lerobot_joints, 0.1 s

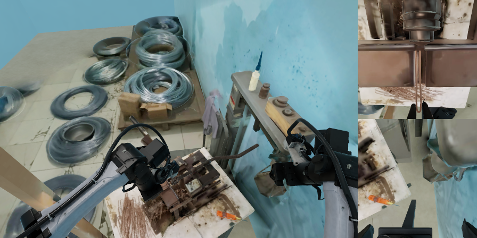R joints -23 65 91 -91 -11 -20, 199 -359 298, 46 1 -89, 0 -100 -1, 92. L joints -47 93 98 -87 3 14, 204 82 215, 7 -13 -99, -87 -49 0, 5. Camera -87 -15 865, 71 -1 -71, -5 -100 -3
{"right_j1.pos": -23.2, "right_j2.pos": 65.1, "right_j3.pos": 91.4, "right_j4.pos": -91.3, "right_j5.pos": -10.9, "right_j6.pos": -20.5, "right_grip.pos": 100, "left_j1.pos": -47.1, "left_j2.pos": 93.4, "left_j3.pos": 97.8, "left_j4.pos": -87.1, "left_j5.pos": 2.8, "left_j6.pos": 14.0, "left_grip.pos": 5}

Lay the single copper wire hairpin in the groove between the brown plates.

{"right_j1.pos": -23.2, "right_j2.pos": 65.1, "right_j3.pos": 91.4, "right_j4.pos": -91.3, "right_j5.pos": -10.9, "right_j6.pos": -20.5, "right_grip.pos": 100, "left_j1.pos": -47.3, "left_j2.pos": 94.5, "left_j3.pos": 96.2, "left_j4.pos": -86.3, "left_j5.pos": 2.4, "left_j6.pos": 13.7, "left_grip.pos": 2}
